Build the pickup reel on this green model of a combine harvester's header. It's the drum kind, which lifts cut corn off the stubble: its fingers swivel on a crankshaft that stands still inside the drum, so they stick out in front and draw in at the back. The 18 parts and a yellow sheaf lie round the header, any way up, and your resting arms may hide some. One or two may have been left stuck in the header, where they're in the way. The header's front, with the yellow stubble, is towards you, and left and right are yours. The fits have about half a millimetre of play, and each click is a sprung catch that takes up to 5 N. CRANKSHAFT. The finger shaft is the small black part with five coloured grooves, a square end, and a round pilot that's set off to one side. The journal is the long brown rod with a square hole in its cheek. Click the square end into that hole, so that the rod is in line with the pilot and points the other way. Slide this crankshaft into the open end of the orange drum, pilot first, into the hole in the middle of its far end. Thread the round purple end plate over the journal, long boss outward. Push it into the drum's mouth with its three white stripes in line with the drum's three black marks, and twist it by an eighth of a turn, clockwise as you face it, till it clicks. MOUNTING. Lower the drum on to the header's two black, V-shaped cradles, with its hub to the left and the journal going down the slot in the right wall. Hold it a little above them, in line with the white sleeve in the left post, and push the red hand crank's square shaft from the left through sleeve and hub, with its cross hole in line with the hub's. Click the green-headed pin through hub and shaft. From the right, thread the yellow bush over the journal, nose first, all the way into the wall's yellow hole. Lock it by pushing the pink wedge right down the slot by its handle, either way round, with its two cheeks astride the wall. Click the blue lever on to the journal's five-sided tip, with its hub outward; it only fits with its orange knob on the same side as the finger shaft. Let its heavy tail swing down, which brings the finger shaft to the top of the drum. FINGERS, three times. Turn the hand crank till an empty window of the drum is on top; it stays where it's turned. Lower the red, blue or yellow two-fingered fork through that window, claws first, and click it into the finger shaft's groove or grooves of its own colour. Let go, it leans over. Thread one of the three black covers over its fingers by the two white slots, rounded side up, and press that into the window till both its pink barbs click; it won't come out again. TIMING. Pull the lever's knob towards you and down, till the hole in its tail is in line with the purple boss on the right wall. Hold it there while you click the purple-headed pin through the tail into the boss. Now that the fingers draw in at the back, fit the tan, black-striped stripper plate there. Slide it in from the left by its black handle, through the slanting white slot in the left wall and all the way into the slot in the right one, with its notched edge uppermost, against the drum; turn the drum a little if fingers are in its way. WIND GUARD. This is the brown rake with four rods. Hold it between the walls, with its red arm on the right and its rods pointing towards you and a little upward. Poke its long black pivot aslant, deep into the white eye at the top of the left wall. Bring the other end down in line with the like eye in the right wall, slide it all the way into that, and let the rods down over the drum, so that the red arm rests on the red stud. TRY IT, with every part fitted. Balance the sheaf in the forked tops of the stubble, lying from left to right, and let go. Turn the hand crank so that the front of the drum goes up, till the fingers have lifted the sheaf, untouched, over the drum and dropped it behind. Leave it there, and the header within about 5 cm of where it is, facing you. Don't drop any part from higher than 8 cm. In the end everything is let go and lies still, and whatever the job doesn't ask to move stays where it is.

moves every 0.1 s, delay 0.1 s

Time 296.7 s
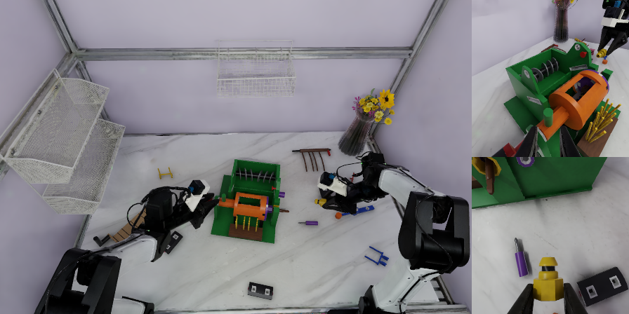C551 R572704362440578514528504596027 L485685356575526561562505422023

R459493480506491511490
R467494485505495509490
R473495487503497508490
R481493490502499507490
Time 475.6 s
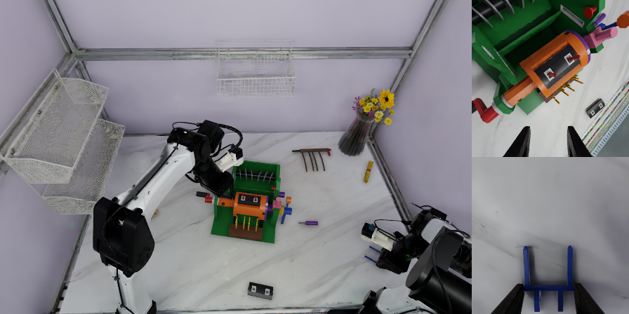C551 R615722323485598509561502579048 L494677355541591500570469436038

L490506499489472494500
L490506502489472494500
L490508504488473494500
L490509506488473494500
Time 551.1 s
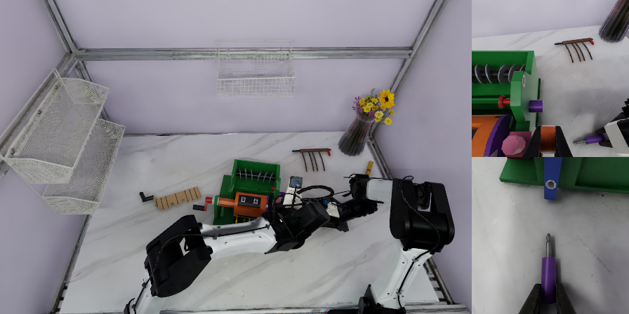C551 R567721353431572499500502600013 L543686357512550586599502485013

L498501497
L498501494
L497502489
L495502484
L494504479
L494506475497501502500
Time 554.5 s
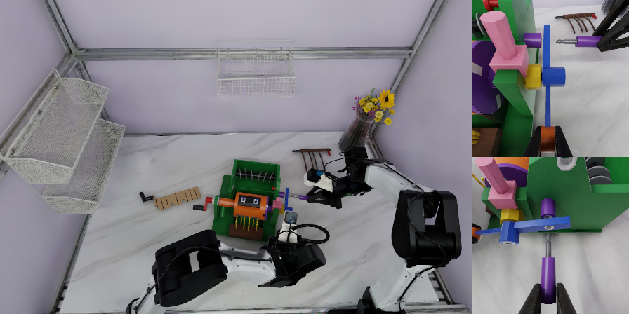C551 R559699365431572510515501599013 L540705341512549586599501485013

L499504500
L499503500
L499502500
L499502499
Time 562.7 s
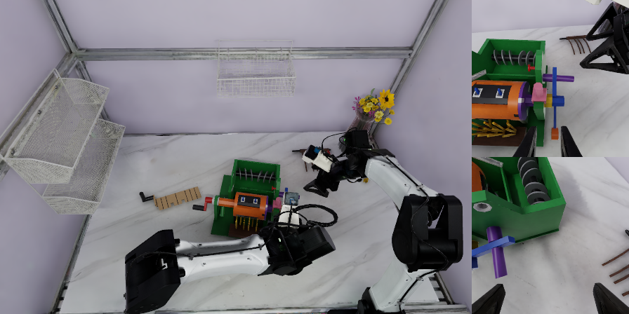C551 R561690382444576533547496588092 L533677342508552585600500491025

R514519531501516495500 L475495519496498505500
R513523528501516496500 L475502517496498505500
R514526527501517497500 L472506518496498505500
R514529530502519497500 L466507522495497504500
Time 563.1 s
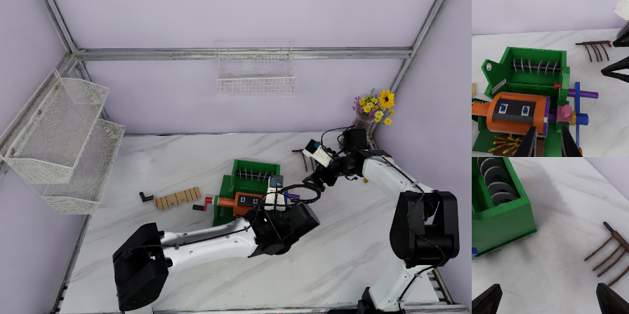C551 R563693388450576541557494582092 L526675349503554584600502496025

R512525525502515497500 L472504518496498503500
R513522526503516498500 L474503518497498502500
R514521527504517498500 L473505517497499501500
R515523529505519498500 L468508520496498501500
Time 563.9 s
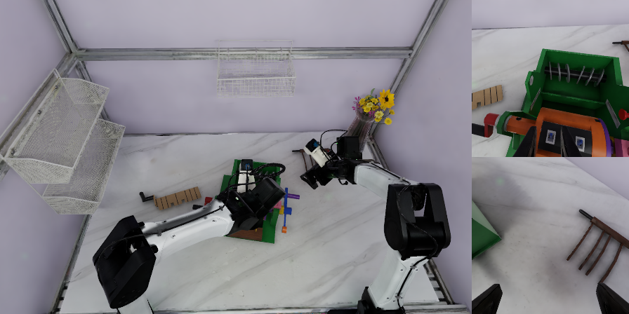C551 R568702399463574556577491563092 L505680362492561579600507505025

R513518521505515500500 L474503515
R513516521505516500500 L474503513498499499500
R514514522507517501500 L472505511498499499500
R515515523508518502500 L466506513498498499500
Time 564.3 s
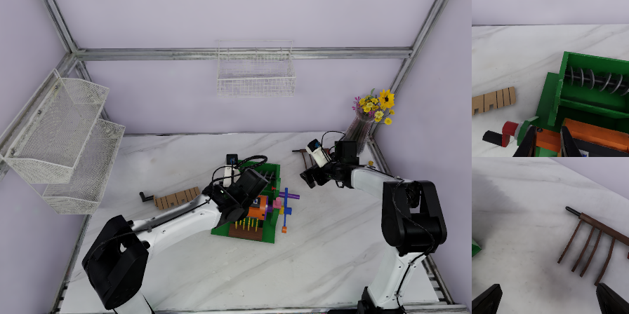C551 R570706402468572562583491554092 L495681366488563577599508509025

R513515518506515501500 L473502512
R514513518506516501500 L474502510499499499500
R514510518507517502500 L472504509499499499500
R515510519509518503500 L465506510499499499500
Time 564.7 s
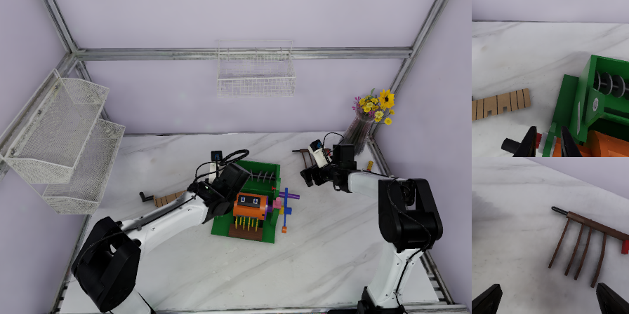C551 R572708406474567569590491542092 L483683370484565574599508514025

R514511515507515502500 L472503509
R515510515507515503500 L473503507500499498500
R515508515508516503500 L473502506500500498500
R515508515509518504500 L465505506499499498500
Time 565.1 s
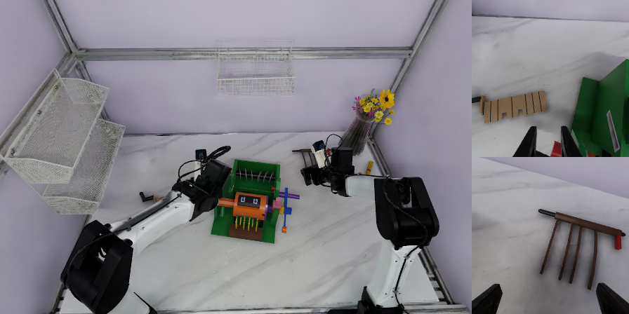C551 R574710409480563575595493531092 L472686372481567572598508518025

R513508512507515503500 L472502506
R513507512508515504500 L474503504500499499500
R515505512509515504500 L473504503500500499500
R516506511510516505500 L465506501500499498500
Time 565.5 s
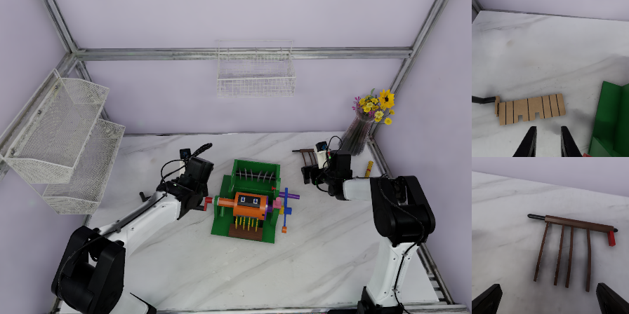C551 R576712410484558580598497521092 L461687373479569569597508522025

R514506509508514503500 L471503502
R512505512507512503500 L473502501502500498500
R510504515507510502500 L473502500502500499500
R510506517506510502500 L466505498501499499500
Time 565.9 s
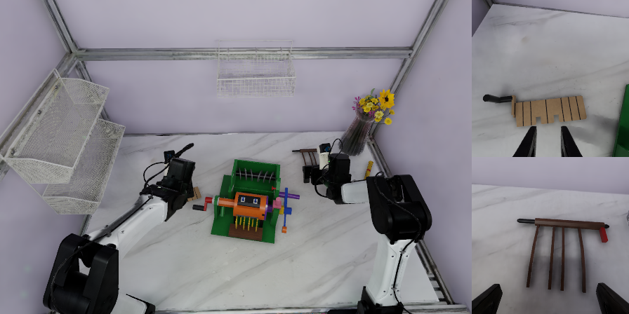C551 R578713412488554583599501513092 L449690372476570567596507527025

R510505515505509501500 L473502500
R508501516506507500500 L475502498502500499500
R508497518506506499500 L473503496502500499500
R507497520506506499500 L466506493502499499500
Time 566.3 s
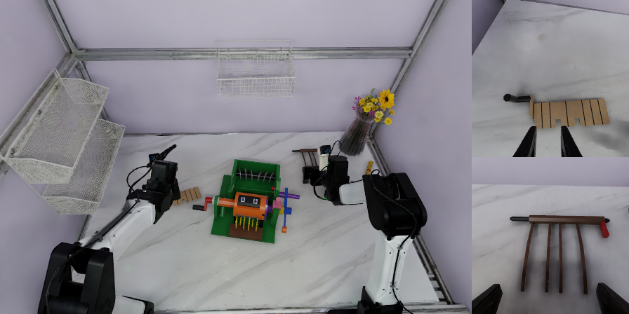C551 R578716413490554583599502511092 L438692370473571565595507531025

R507498517505505498500 L474503496
R507499514505505498500 L477504496503501499500
R507500511504505498500 L478504495503501499500
R507499511504505498500 L477505494503501499500
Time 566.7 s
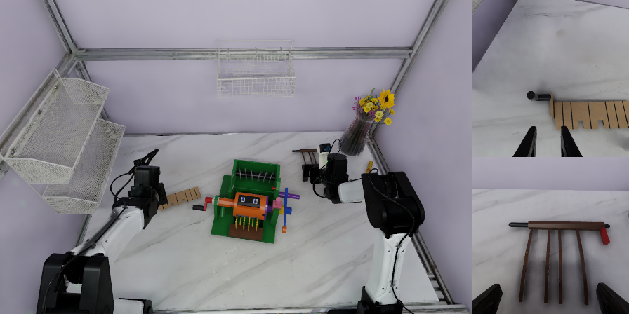C551 R578716415490553584599502510092 L428694366471571564593506535025

R507499511504505498500 L480507496503500500500
R507499511504505498500 L489509499504502500500
R506499508504504499500 L493510501504503500500
R504498505503503499500 L496509505504503500500
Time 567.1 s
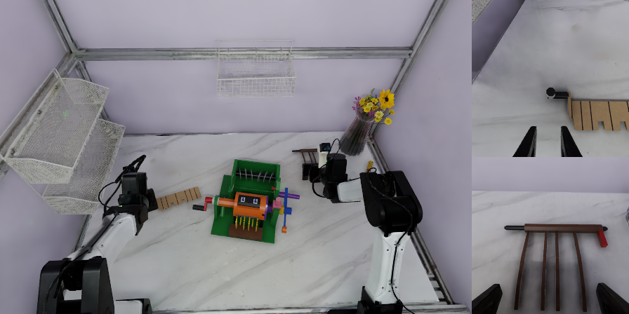C551 R580716417493552585600501508092 L421698363470572563592506538025

R502497503 L498505510504502500500
R501498501 L499505513504502500500
L499508511
L498509510
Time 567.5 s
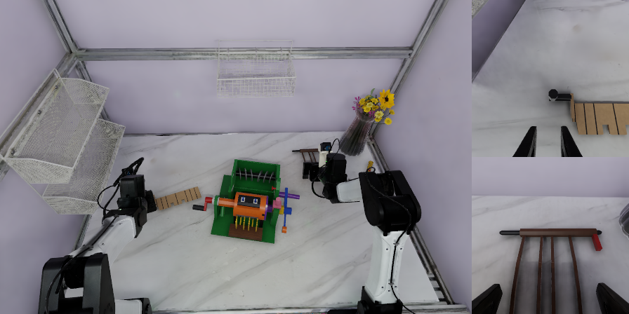C551 R580715417495550587600500506092 L420700365470570564593506537025

R500502499 L498509510
R499502499 L498510510
R499502499 L499508508
L500505506
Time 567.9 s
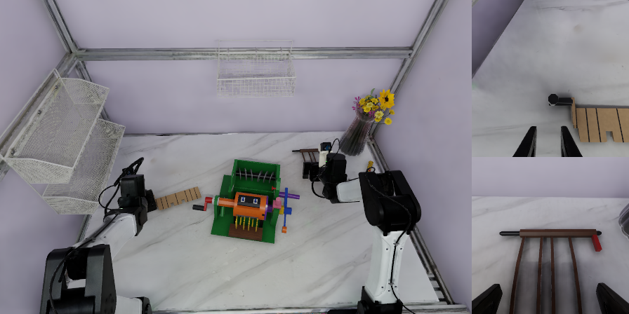C551 R580715417495550587600500506092 L420702366470570564593506537025

L500502505
L500503504
L500503503
L500503502
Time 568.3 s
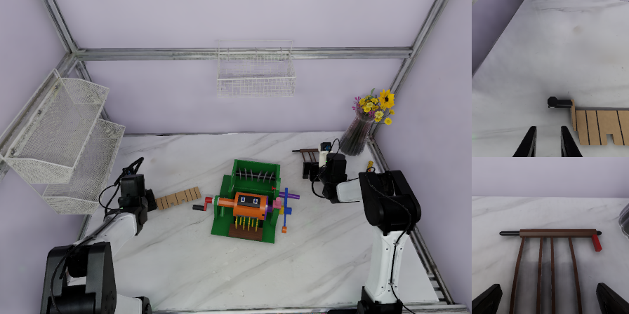C551 R580715417495550587600500506092 L419702367470569566593505537025

L501503501
L501503500
hold
hold
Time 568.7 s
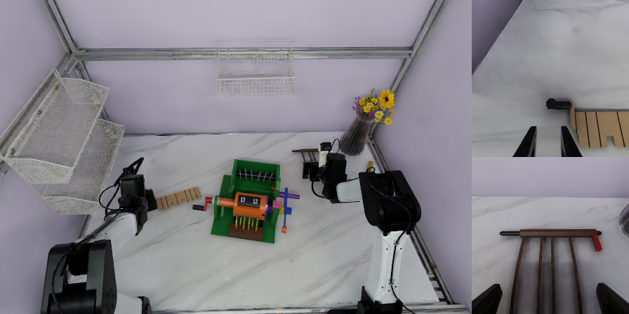C551 R580715417495550587600500506092 L420702368471569566593505536025

hold
hold
R499505506 L499506507
R498508511500500501500 L498511512
R498508512 L498510512
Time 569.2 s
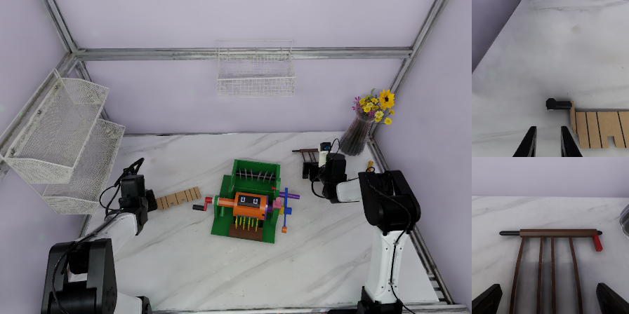C551 R580717419495550586600500506092 L420705368471570565593505536025

R498506512 L497505514
R499502512 L495497517504500501500
R499501512 L495496517505500501500
R500501510 L495496517504500501500
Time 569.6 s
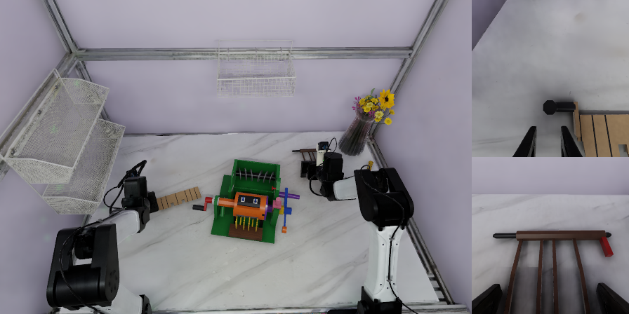C551 R580719422495550586600501506092 L419710370471572563593506536025

R500503508 L496494516504500501500
R500503508 L496494516504500500500
R500502506 L496493514504500500500
R500502506 L496494514504500500500
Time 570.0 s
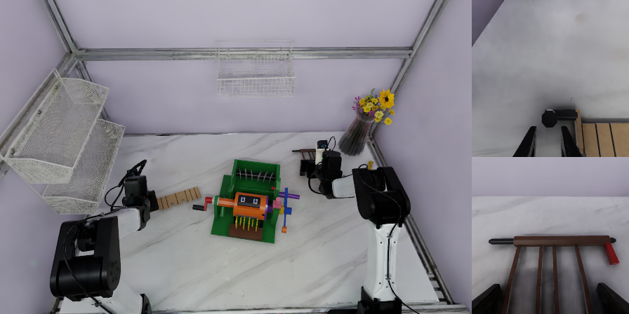C551 R579720425495550587600501506092 L418712372471571564593506536025

R500502506 L497495514503500501500
R500501506 L497494512503500501500
R500501503 L498492510503500500500
L498490509503500500500
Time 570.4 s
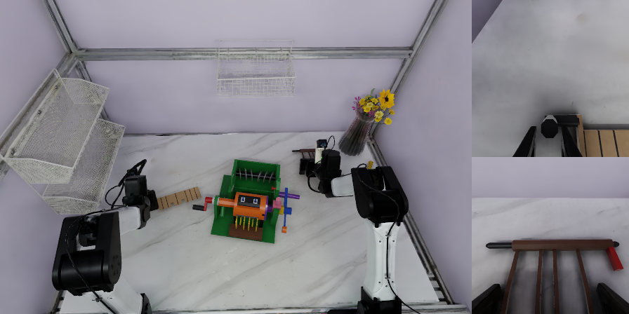C551 R579720426495549587600501506092 L418713373471571564593506535025

L498490509503500500500
L498490508503500500500
L498491508
L499493506
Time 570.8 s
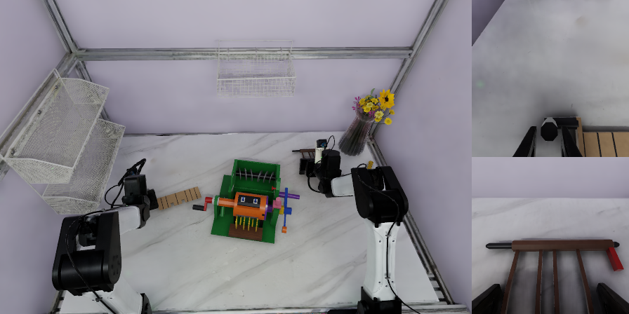C551 R579720426495549587600501506092 L417712375471570565593505535025

L499495504
L500498501
hold
hold
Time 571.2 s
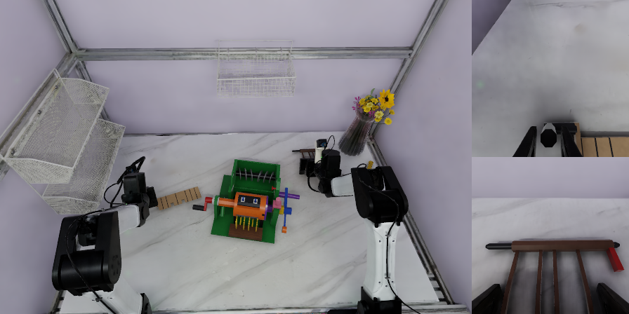C551 R579720426495549587600501506092 L417711375471569566593505536025

hold
R501501500500500500460 L500500500500500500474
R500501500500500500460 L500500500500500500475
R501501500500500500460 L500500500500499500487
R501501499500500500460 L500500500500499500487
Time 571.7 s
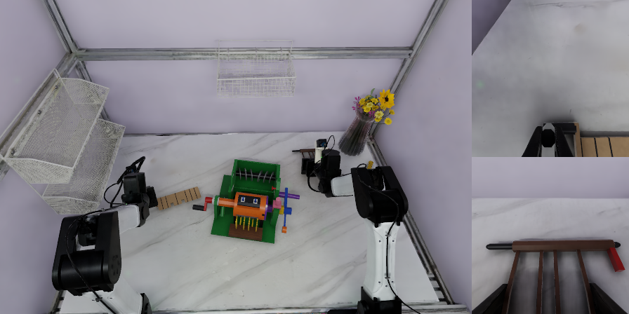C551 R579720426495549587600501506076 L417711375471569566593505535013

R501501500500500500460 L500500500500499500487
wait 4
R501494498 L499493499
R500487496 L500487497
R497477493 L501477499499500500490
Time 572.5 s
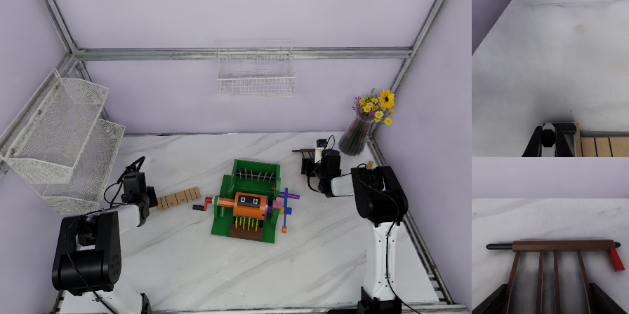C551 R579720426495549587600501506076 L417710375471570565593505536013

R494467489499499500490 L503468500499501500490
R486458483497499501490 L507467510497504500490
R478450480497498501490 L510473517493506500490
R474449481498498502490 L513485517490507500490
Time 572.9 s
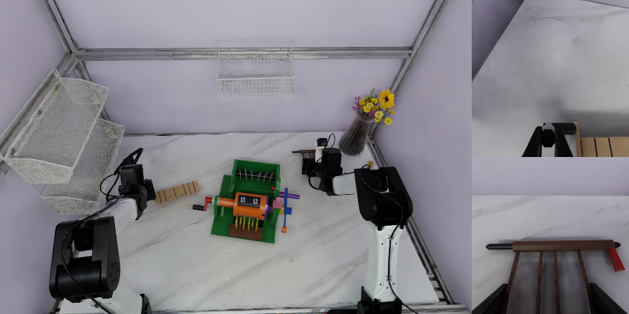C551 R577715423493554584600502507076 L417699380471569566593506535013

R474452477497499502490 L515496513487509499490
R478459473496500502490 L516505508484509499490
R480462470494501501490 L517506506483510498490
R481462467494501501490 L518501508484510498490
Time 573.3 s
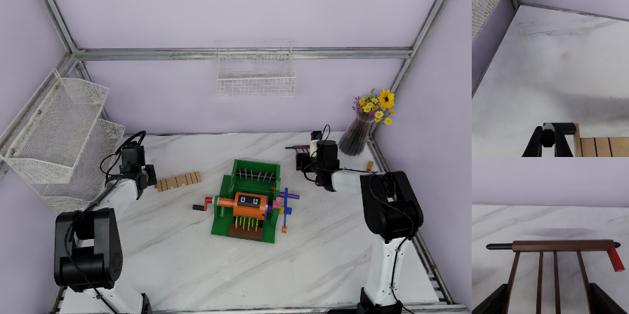C551 R567704417489557581599504511076 L419695387474575561595508530013

R482460464495501501490 L519499507485511498490
R484460463495501501490 L520499505485511498490
R486462461495501501490 L521502502484511498490
R487465460494501500490 L521504500483511498490
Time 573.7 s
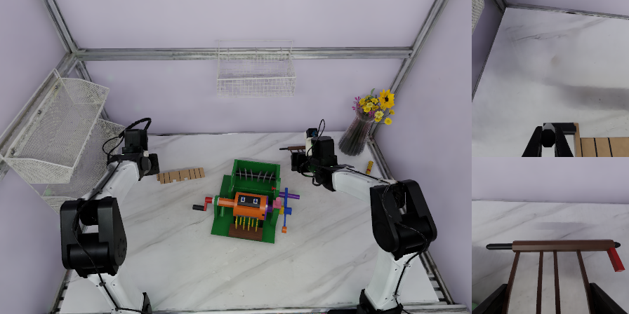C551 R560694408487562577599505512076 L423690393479580556597510522013

R488467460494501500490 L521505499483511497490
R488467459493501499490 L523508498482512497490
R488466459492501499490 L525510497481513497490
R490466465494502499490 L524512495482512497490
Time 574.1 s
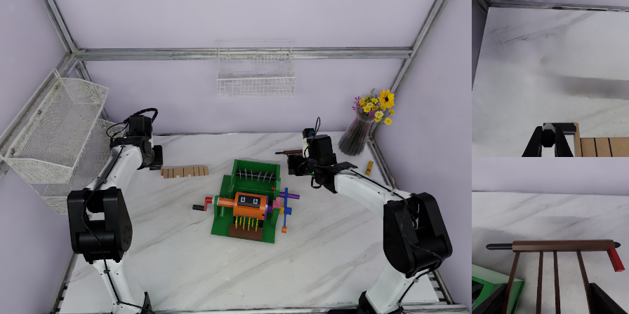C551 R555688396487569571599505514076 L427688398484586549599511513013

R489460468494501499490 L527517493480514496490
R490459469494501499490 L528520491479515496490
R494464474496501499490 L524519491481513496490
R495466475496501498490 L525521487481513496490
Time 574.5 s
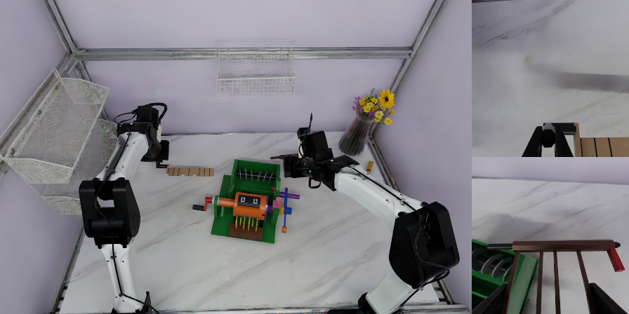C551 R549681389486575565599505515076 L433690401491592539600510501013

R497470476495502498490 L524521484481512496490
R496469478496502498490 L524520485482512496490
R499473483 L520517485485510496490
R501479484498501498490 L519516483486508496490
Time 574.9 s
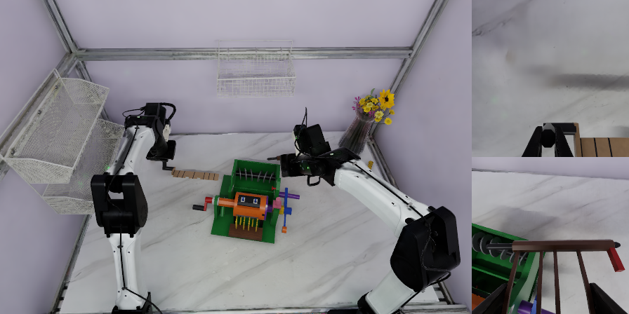C551 R546675384487579560599504516076 L438693401495596529599507491013

R503481485 L517513483487507496490
R502478487500501499490 L517512486489507497490
R500477489501501499490 L517512486489507497490
R501478491 L514512486490505497490
